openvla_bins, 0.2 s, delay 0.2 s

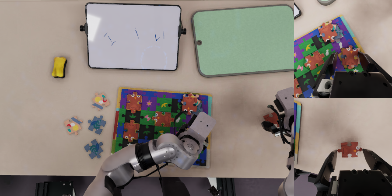R 376 67 818, -9 -3 100, 95 -30 8, 67. L 146 100 827, 32 -23 92, 82 56 -15, 57. Camera 859, -1 -24 -97

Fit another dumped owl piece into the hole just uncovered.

128 128 128 128 128 128 180 128 129 128 128 129 127 165
